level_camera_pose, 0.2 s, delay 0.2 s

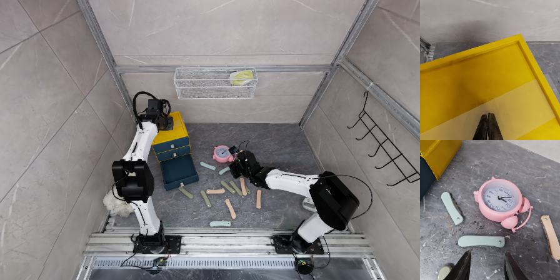R 112 766 486, -38 62 68, 85 -6 53, 36. L -235 636 651, 0 74 67, 100 0 -1, 0. Camera 875, -1 76 65, 100 1 0
R528692371462562568585494553036 L441659413500574567600500499000

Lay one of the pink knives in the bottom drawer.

R551700392460571557582500558042 L441662411500577564600500500000
